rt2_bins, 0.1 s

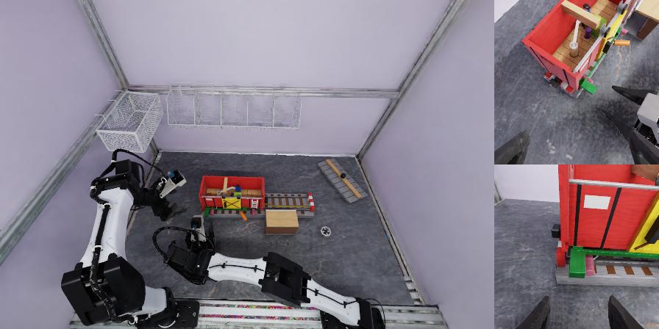R 285 219 83, 96 0 -28, 2 -100 6, 52. L 314 299 218, 37 -53 -76, -82 -57 0, 89. Camera -51 50 859, 64 1 -77, 3 -100 1

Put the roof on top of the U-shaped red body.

0 136 119 145 129 130 126 109 128 128 128 128 128 128 4
